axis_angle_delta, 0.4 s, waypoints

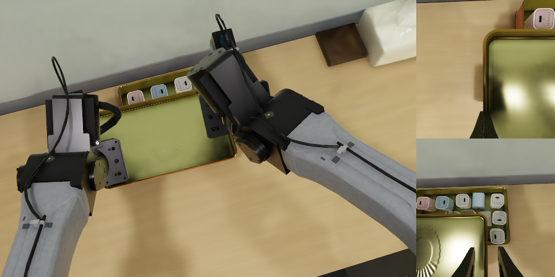R 398 -73 132, 57 -2 -82, -3 -100 0, 29. L 365 157 85, 34 0 -94, -3 -100 -1, 2. Camera 111 41 838, 31 -9 -95, -28 -96 0

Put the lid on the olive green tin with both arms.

right position: -0.3 0.0 -4.1; rotation: 0.01 0.02 -1.00 1.0; gripper: 2.8
left position: -0.4 -0.1 -0.2; rotation: -0.43 0.89 -0.18 0.8; gripper: 0.0
